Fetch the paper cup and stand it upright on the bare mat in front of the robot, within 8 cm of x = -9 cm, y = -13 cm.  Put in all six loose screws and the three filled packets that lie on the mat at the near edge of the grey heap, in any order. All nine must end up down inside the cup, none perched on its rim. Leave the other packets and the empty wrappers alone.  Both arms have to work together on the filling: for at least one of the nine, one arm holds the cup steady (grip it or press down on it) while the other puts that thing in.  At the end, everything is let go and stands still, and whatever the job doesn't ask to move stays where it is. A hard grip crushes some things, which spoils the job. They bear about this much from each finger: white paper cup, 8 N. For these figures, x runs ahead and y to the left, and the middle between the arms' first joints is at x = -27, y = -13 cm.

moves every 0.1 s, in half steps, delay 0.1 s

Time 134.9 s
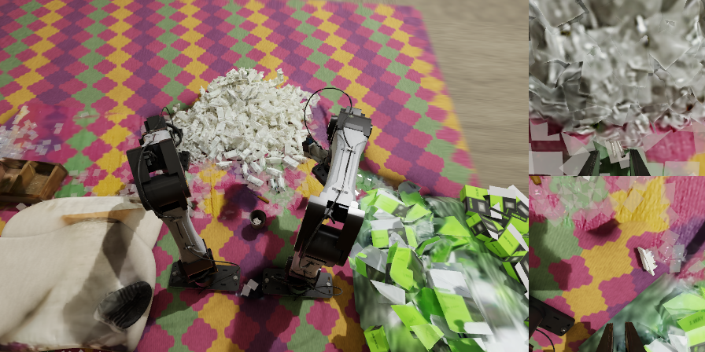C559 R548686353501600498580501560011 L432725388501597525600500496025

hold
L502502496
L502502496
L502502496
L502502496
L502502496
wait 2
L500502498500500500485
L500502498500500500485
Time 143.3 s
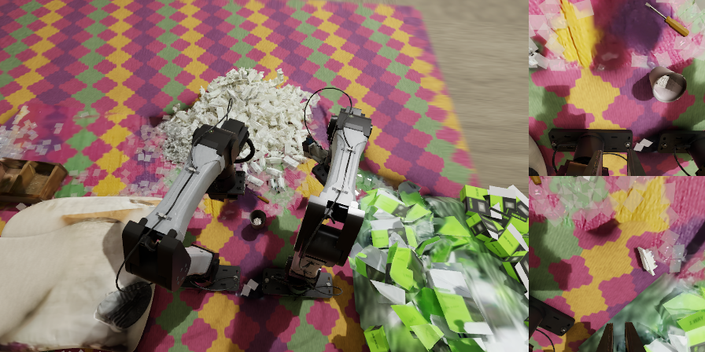C559 R548686353501600498580501560011 L479685339500600499600500496021

L498498502
L498498500
hold
hold
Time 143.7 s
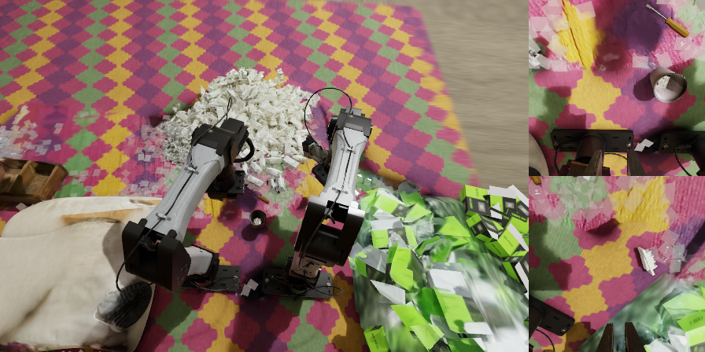C559 R548686353501600498580501560011 L479684339499600499600500496021

hold
hold
hold
hold
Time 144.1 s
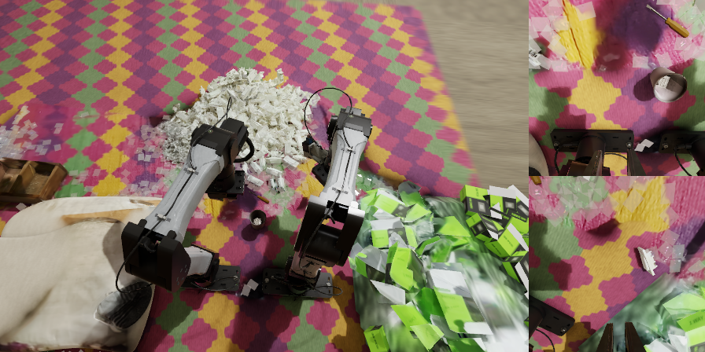C559 R548686353501600498580501560011 L479684339499600499600501496021

hold
hold
hold
hold
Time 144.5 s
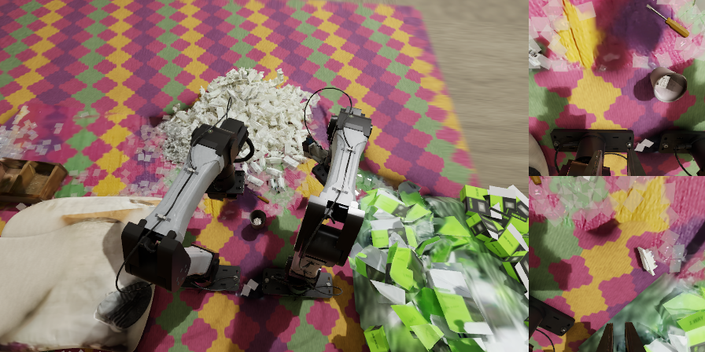C559 R548686353501600498580501560011 L479684339499600499600501496021

hold
hold
hold
hold
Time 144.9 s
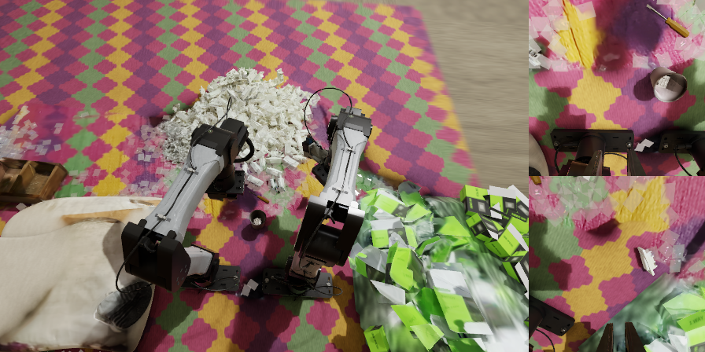C559 R548686353501600498580501560011 L479684339499600499600501496021

done
